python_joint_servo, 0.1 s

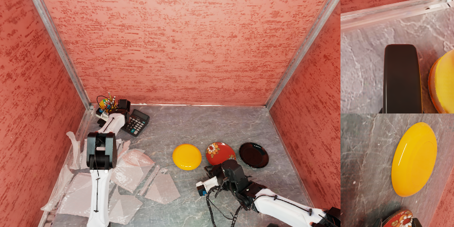R joints 33 72 24 8 -2 -91, 280 -121 68, 62 43 -66, 53 38 76, 29. L joints -1 146 121 -41 -42 -65, 566 403 27, 31 66 -69, 94 -34 9, 28. Camera -64 66 870, 65 -1 -76, 0 -100 2
right.servo_j([0.579, 1.260, 0.425, 0.135, -0.043, -1.590])
right.gripper.move(0.029)
left.servo_j([-0.022, 2.554, 2.107, -0.722, -0.726, -1.132])
left.gripper.move(0.028)

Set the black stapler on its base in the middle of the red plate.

right.servo_j([0.575, 1.215, 0.417, 0.090, -0.018, -1.530])
right.gripper.move(0.040)
left.servo_j([-0.025, 2.519, 2.107, -0.766, -0.723, -1.137])
left.gripper.move(0.012)
